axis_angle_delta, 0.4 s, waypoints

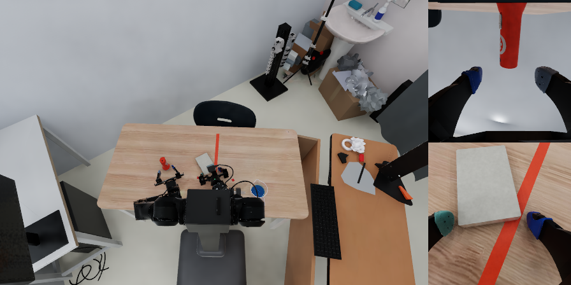R 319 15 26, 74 28 -61, 36 -93 1, 94. L 301 264 102, 91 39 -16, -39 92 -1, 70. Camera -163 -38 1292, 47 3 -88, 2 -100 -2

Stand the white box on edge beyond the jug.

right position: 1.7 0.8 -1.3; rotation: 0.57 0.24 -0.79 0.5; gripper: 9.5
left position: 0.0 0.0 0.0; gripper: 7.0
